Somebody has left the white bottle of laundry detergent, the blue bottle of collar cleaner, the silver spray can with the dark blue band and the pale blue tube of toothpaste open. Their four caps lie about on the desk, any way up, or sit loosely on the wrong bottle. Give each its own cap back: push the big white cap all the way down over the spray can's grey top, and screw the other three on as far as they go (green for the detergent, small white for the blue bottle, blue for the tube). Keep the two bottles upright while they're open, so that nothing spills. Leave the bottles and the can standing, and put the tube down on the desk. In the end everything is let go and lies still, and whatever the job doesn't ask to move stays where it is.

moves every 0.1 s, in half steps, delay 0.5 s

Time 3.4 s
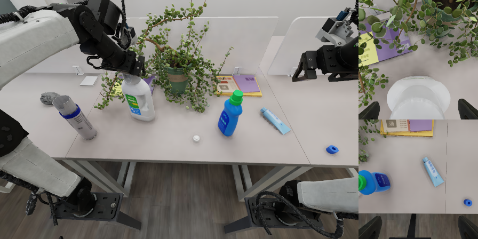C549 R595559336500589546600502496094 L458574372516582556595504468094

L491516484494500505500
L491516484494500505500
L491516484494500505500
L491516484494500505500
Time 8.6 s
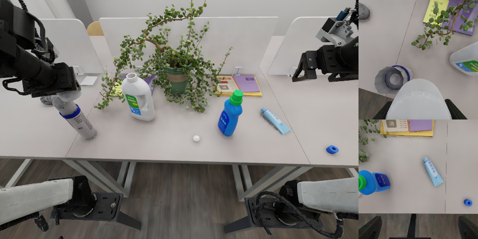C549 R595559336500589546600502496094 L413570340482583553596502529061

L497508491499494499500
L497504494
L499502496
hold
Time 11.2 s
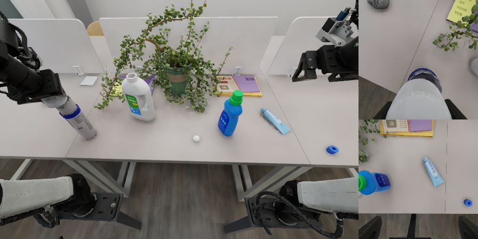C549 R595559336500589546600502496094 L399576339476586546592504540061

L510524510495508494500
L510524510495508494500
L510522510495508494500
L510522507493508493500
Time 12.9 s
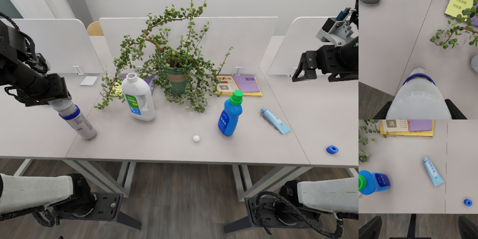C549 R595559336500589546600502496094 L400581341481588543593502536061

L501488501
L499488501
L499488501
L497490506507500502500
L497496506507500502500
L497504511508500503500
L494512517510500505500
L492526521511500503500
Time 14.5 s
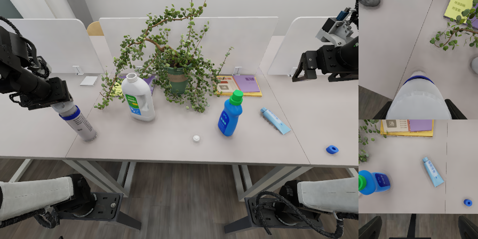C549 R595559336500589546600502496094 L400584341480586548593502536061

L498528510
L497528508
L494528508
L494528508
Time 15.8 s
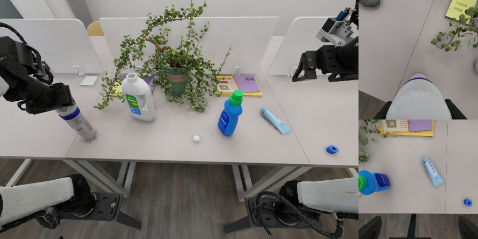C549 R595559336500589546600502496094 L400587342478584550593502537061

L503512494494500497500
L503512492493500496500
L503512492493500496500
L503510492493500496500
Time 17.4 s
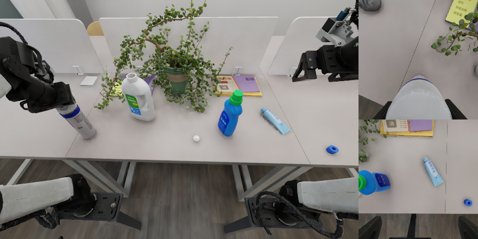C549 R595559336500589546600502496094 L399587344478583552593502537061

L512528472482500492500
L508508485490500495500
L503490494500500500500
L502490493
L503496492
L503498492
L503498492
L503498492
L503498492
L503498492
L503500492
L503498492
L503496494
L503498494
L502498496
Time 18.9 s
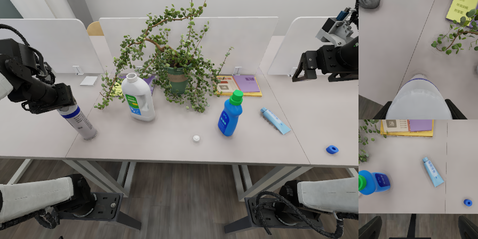C549 R595559336500589546600502496094 L399589343478583551593502536061

L500498497
L500498497
hold
hold
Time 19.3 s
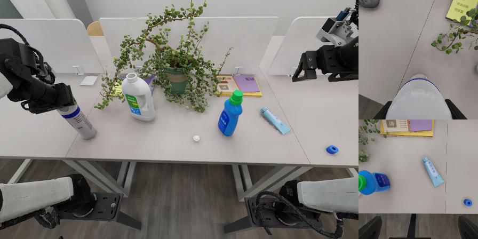C549 R595559336500589546600502496094 L399589343478584550593502536061

hold
R508504506500502500468 L500498500500500500533
R517508512501506499468 L500498500501500499533
R542526524501516501484 L502490496500500500520
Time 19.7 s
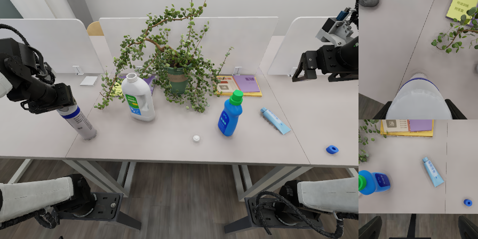C549 R595559336500589546600502496094 L400589343478584549593502536061

R570542536501526501500 L502480496500500500500
R602568539499538501500 L511462476492502497500
R619578539499546501500 L515444461486500494500
R632588524499552501500 L509420480503502500500
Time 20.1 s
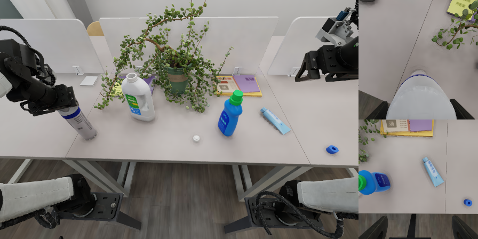C549 R595559336500589546600502496071 L400590341479586546593502537083

R637592514497554500500 L501410501520502506500
R636598496497554500500 L498438510521502508500
R635600486497552500500 L498458510517502506500
R630602469497550500500 L500472508513502505500
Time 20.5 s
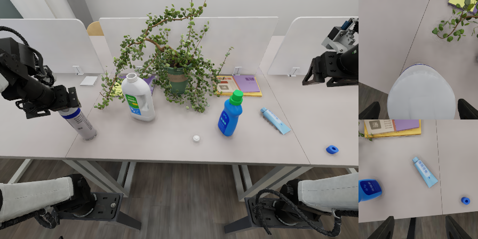C549 R605567339505590543599503483063 L402587337481589542593502537093

R626604459499550499500 L498476510513502505500
R612600450503546500500 L497474511513502505500
R604596447506544500500 L497474511513502505500
R576588437494540505500 L498476513513502505500
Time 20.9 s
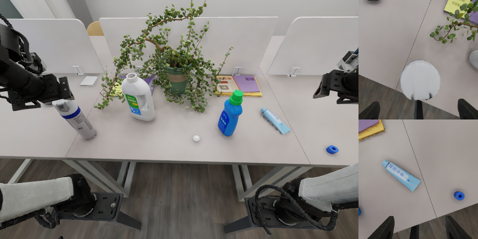C549 R625583339513593536590504457063 L402578336480588544593502537093

R550584428483538511500 L500480511513502505500
R526556451484526509500 L497486511508502503500
R511534468489516505500 L497492511507500502500
R505516485493510501500 L497496511
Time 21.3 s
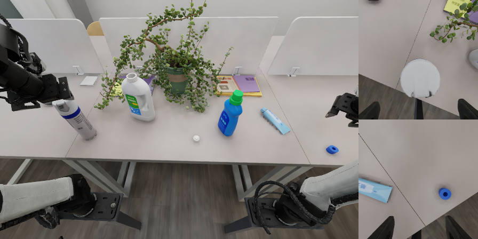C549 R643601330518594528576505435063 L402578336480588544593502537093

R502512487494506500500 L500498508
R502512487496506501500 L500500506
R502512490496506501500
R502510490496504501500
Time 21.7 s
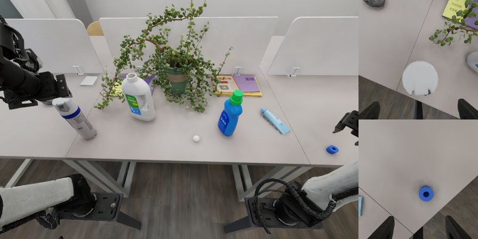C549 R650612321518596521564505423063 L402575336479585547593502537093

R502508493
R500506494
R500504497
hold
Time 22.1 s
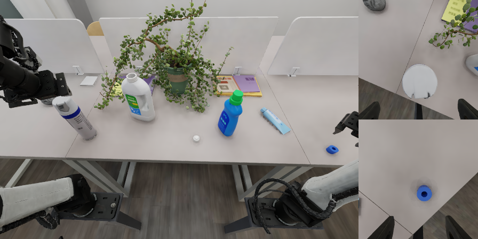C549 R651612320518596519563504422063 L402574337479584549593502537093

hold
hold
hold
hold
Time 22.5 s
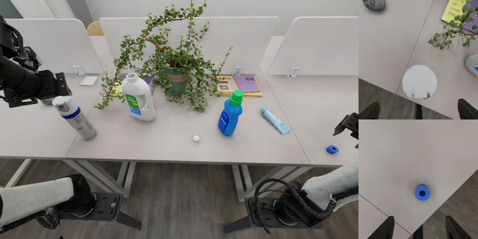C549 R651613319518597518562503421063 L402574337479584549593502537093

R504504502
R507508504503500497500
R517524509506500495500
R522538515506500492500
R526550516506498492500
R528550518506498492500
R526538516506498492500
R521528513506498492500
R515522510506498495500
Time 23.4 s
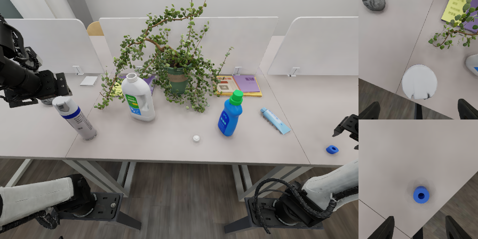C549 R652616319519597518561503421063 L402575337479585549593502537093

R510522507504498496500
R507518507
R501516504500496500500
R499512501499496501500
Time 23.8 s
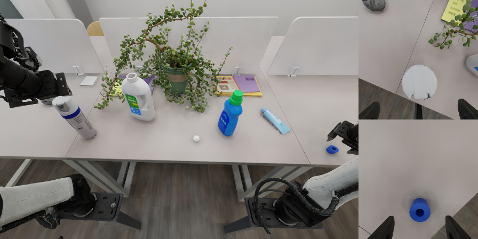C549 R654625320520596518561503421063 L402575337479585549593502537093

R494512500498496504500
R492514497497496506500
R492510497497496506500
R493508498
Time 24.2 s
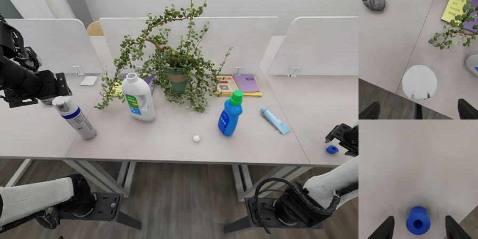C549 R655629321521596519560503420063 L402575337479585549593502537093

R493504498
R494502500
R494500500
R494500500
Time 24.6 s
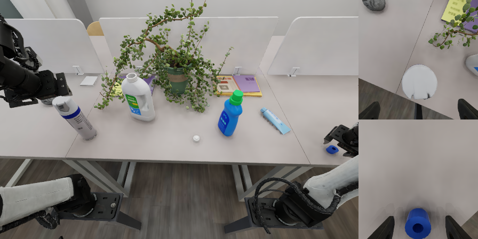C549 R655630320520596518560503420063 L402575337479585549593502537093

R494500500
R494500500
R494500500
R496500498
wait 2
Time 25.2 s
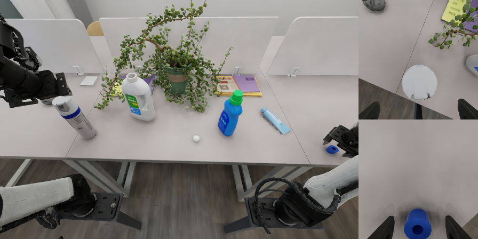C549 R655631320519597518560502420063 L402575337479585549593502537093

hold
hold
hold
R503498503501502499494
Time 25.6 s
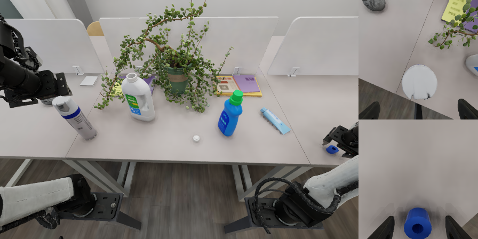C549 R654631320518597517561502421063 L402575337479585549593502537093

R503498503501502499494
R503498503501500499489
R503498503501500499489
R503498503501502499489
R503498503501502499489
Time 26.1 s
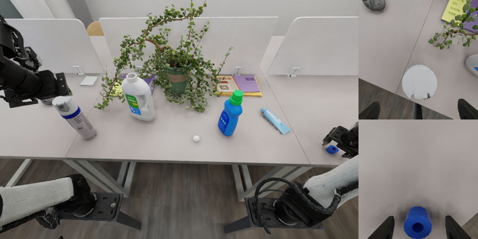C549 R654631320518597517562502421061 L402575337479585549593502537093

R503498503501500499489
R501498501501500499489
R501498501501500499489
R501498501501500499489
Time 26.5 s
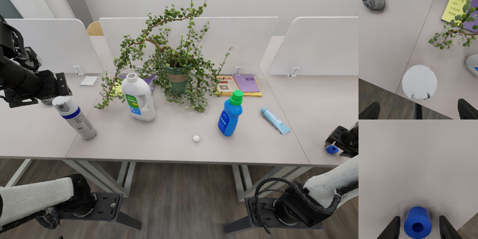C549 R654631320518597517562502421046 L402575337479585549593502537093

R501498501501500499489
R501498501501500499494
R501498501501500499494
R499494501500500500494 L510498502502502496494
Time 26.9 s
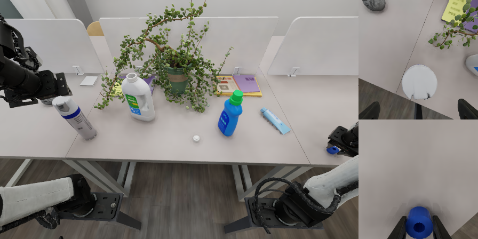C549 R654631320518597517562502421031 L402575337479585549593502537093

R496488498500500503504 L518494505504502493494
R484470504501502507500 L549484512512504481489
R473452509504504510500 L577472518519508468489
R455428537515506513500 L611452522528514454489
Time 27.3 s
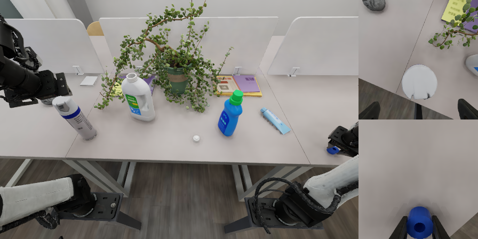C549 R654631320518597517562502421029 L402575337479585549593502537093

R439410560525508515500 L629436521534518446489
R412398588535506520500 L640420533543524443489
R393398603542504524500 L640410547551530446491
R374402599541504532500 L635406574561534451495
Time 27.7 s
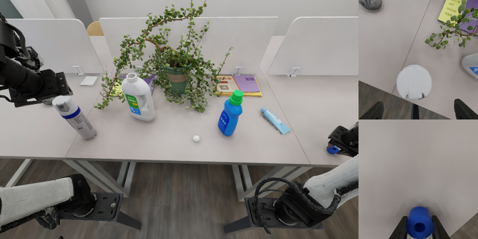C549 R654631320517597517561503421030 L405574339484585551593497536082

R364404592541504538500 L631408593571538456500
R357402579537502542500 L636422592572542457500
R352400567534500545500 L640426585574544459500
R345396554531498548500 L647422560574548456500
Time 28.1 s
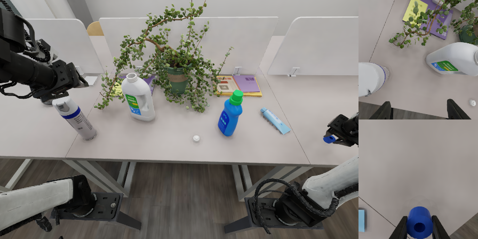C549 R646620329511595528559516421030 L424568342509578561592470524066

R343396543528496550500 L649420539572552454500
R339394527522494553500 L650426513568558453500
R338394517518492554500 L650428494565562453500
R337392499514488556500 L646430478562566453500
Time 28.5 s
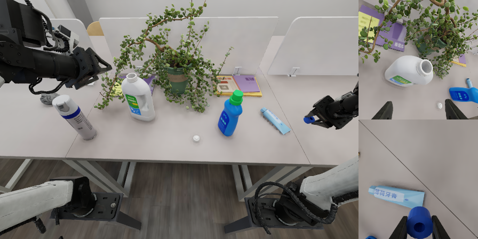C549 R627608343496589545555540427030 L445561354537556574585447497063

R336392486511486558500 L643426468564570451500
R340392472507484560500 L632434453564570451500
R340394464504480560500 L624446439564572451500
R341396468498476559500 L606462423562566455500
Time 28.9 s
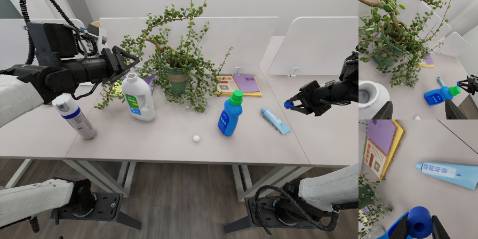C549 R604596351476579556547560435030 L469558359566527571567436462063

R341398474497470561500 L589476414561560460500
R338402488492464562500 L573514426532548478500
R333408497491458563500 L564550443506540497500
R338416506490454559500 L537536463500524503500
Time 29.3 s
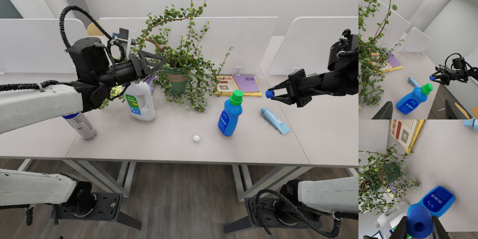C549 R580582350452567557535574442030 L493556357589498546534434433063

R346426508488452555500 L518518478501512501500
R368448500487458539500 L503496489507506499500
R387462491488464528500 L500490492509502497500
R428470491494476517500 L502490493507502496500
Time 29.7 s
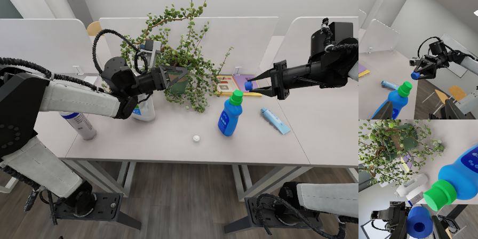C549 R555570347428552545522580444030 L510560349597481517502442419063

R461472493498486513500 L500490494507500496500
R483474497504492510500 L500490494506500497500
R487474498505494509500 L502494496
R490476498505494506500 L500496497
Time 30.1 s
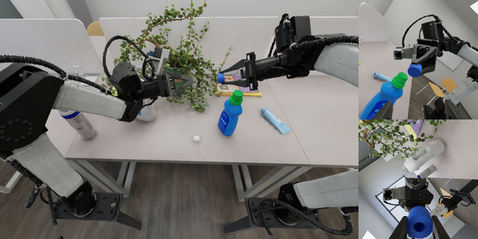C549 R532565348410537523517578440030 L513565346598483510498440420063

R490478498505494506500 L500496497
R492482500504496504500
R493492498
R494496497
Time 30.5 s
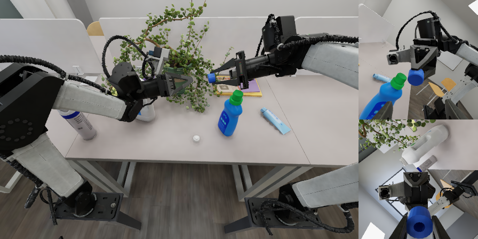C549 R526564347407534516518576438030 L513564346598482509497441419063

R496498498
hold
hold
hold
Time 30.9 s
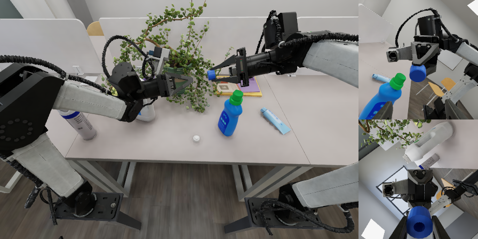C549 R526561347406532515517578440030 L513564346598482509496441419063

hold
hold
L504498502
L508498503
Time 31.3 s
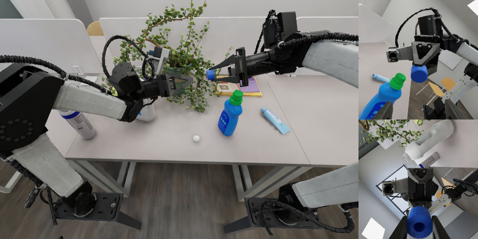C549 R525561347406531514517578440030 L513564346598482509496441419063

L524496508
L536494515497496500500
L546496520496494501500
L549510528490492504500
L543522534487490507500
L530528535484490507500
L524526532486490505500
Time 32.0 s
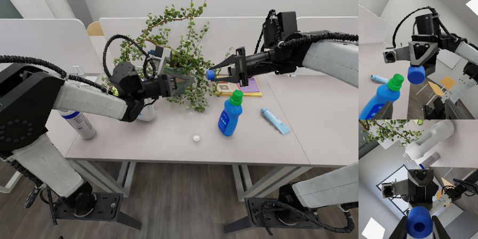C549 R525561347406531514517578440030 L515562344598481506494444418063

L523524530487492507500
L526522528489492505500
L525520526489494505500
L523520522490494504500
